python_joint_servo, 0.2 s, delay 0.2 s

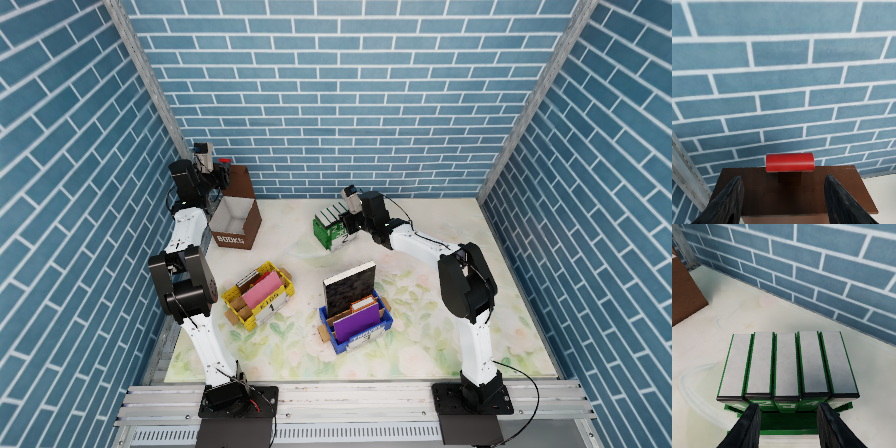R joints 31 123 94 -2 -4 -1, 525 15 169, 71 49 -50, 56 -83 -1, 38. L joints 17 119 102 8 25 4, 616 423 309, 98 -14 -13, -14 -99 0, 56. Camera -130 60 895, 65 -1 -76, -1 -100 1
right.servo_j([0.542, 2.145, 1.646, -0.035, -0.068, -0.015])
right.gripper.move(0.038)
left.servo_j([0.299, 2.084, 1.787, 0.142, 0.438, 0.067])
left.gripper.move(0.056)

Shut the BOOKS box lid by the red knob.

right.servo_j([0.542, 2.145, 1.648, -0.035, -0.068, -0.015])
left.servo_j([0.273, 2.143, 1.874, 0.110, 0.410, 0.065])
left.gripper.move(0.051)
